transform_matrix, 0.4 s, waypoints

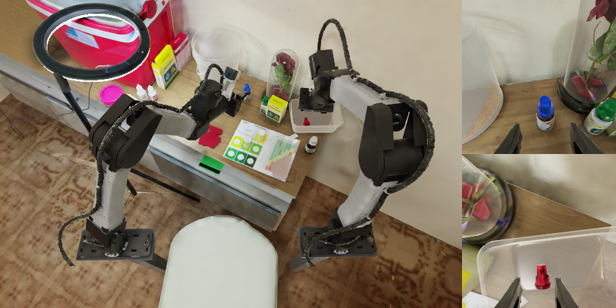R 406 -270 77, 39 -2 -92, -13 -99 -3, 34. L 467 -43 89, 75 -58 -32, -61 -79 0, 48. Camera -147 -20 827, 46 1 -89, -1 -100 -1
right matrix: 0.912 -0.133 0.388 0.406 -0.135 -0.991 -0.023 -0.270 0.387 -0.032 -0.921 0.077; gripper: 0.034
left matrix: 0.253 -0.611 0.750 0.467 -0.192 -0.792 -0.580 -0.043 0.948 0.003 -0.317 0.089; gripper: 0.048

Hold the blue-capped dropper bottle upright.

right matrix: 0.808 0.027 0.588 0.386 -0.018 -0.997 0.071 -0.249 0.588 -0.068 -0.806 0.124
left matrix: 0.261 -0.610 0.748 0.465 -0.197 -0.793 -0.577 -0.044 0.945 0.004 -0.327 0.088
